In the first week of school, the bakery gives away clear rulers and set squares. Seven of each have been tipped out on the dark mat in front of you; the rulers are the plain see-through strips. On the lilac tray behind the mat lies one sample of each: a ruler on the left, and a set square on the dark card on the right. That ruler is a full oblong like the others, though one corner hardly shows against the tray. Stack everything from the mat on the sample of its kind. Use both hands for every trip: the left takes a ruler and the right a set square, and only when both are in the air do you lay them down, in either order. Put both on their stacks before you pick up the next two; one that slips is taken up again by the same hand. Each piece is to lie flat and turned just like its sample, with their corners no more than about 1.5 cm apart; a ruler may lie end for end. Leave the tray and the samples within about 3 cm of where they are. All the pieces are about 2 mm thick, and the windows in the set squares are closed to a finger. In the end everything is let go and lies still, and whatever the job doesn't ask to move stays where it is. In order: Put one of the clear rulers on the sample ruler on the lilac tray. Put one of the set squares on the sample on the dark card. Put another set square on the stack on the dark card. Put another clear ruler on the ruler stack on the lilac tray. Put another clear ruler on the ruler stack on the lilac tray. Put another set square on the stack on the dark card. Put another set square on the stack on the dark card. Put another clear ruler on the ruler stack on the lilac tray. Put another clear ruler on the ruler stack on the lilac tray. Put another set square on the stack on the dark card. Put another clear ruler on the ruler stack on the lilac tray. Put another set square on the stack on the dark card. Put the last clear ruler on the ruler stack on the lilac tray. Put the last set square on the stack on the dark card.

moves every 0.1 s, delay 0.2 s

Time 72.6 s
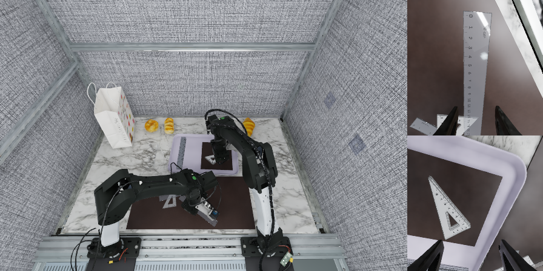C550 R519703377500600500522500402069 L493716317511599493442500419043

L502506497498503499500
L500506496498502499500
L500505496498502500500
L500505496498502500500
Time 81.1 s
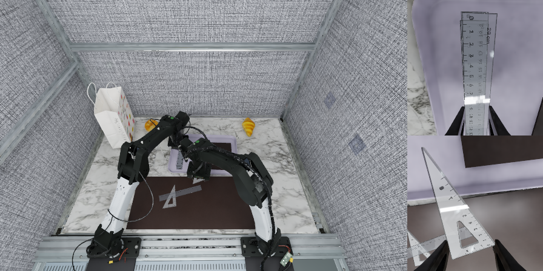C550 R496708353499600499597501476054 L469713398507599516600494493027

R528491559496568502490
R528490554496564502490
R520495533496548501490 L501497501
R513500517496534501490 L501497501
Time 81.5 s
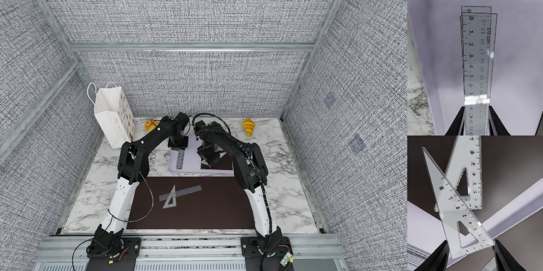C550 R506709377495600498559502419054 L469715397506599515600495493027

R506504501496519500490 L501497500
R500505498498511500490 L501497500
R500504499500506500490 L501496500
R500504499500504500490 L501495501
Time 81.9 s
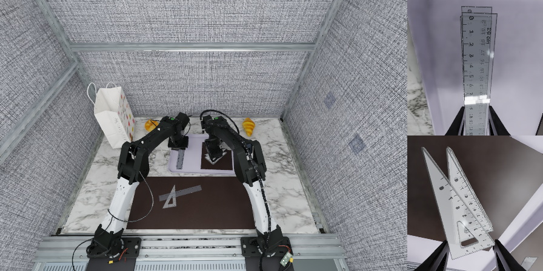C550 R511711384494600497530499405054 L469715397506599515600495494027

R500502500500503500490 L501495501
R499499501 L501495500
R500500501 L501495500
R500501500 L501495500
